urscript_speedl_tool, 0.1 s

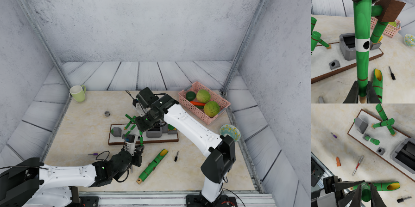R -71 648 405, -44 88 15, 75 28 60, 13. L -73 743 351, 50 39 77, 87 -25 -43, 13. Camera 881, 0 76 65, 100 0 0

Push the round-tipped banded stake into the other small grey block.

speedl(in_tool([0.000, 0.000, 0.000, 0.00, 0.00, 0.00]), a=5) # right
rq_move(255) # right
speedl(in_tool([0.000, 0.000, 0.000, 0.00, 0.00, 0.00]), a=5) # left
rq_move(184) # left
